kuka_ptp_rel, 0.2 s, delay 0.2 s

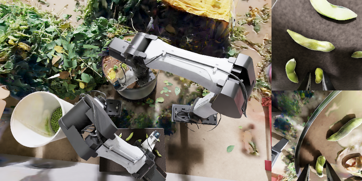R joints 65 94 79 -76 0 -60, 122 30 330, 0 -2 -100, 82 57 -1, 29. L joints -130 106 55 -40 0 -95, -189 7 173, 1 1 -100, -58 -82 -1, 22. Camera -71 5 927, 22 7 -97, 9 -99 -6

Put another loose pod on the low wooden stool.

R: PTP_REL {A1 -0.12, A2 0.12, A3 0.13, A4 0.29, A5 -0.11, A6 0.06}
R: GRIP(9.6)
L: PTP_REL {A1 0.26, A2 -3.42, A3 1.25, A4 -4.92, A5 0.24, A6 1.36}
L: GRIP(29.1)
